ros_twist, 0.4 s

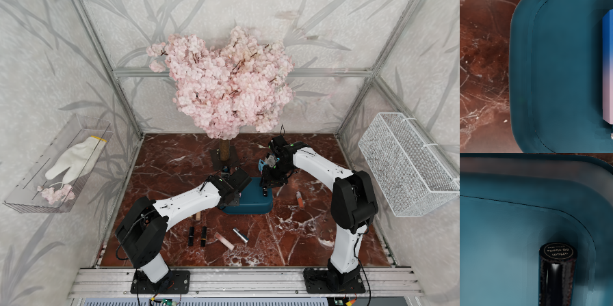R 344 -89 108, -2 37 -93, 0 -93 -37, 30. L 283 80 111, 43 3 -90, 0 -100 -4, 34. Camera -117 60 889, 63 0 -77, 0 -100 0

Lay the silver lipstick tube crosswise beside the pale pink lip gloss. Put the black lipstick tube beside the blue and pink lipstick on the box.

right_twist: {linear: {x: -0.115, y: 0.057, z: 0.007}, angular: {x: -0.23, y: -0.05, z: 0.50}}
right_gripper: {position: 0.036}
left_twist: {linear: {x: -0.101, y: 0.090, z: -0.025}, angular: {x: -0.01, y: -0.01, z: 0.01}}
left_gripper: {position: 0.036}
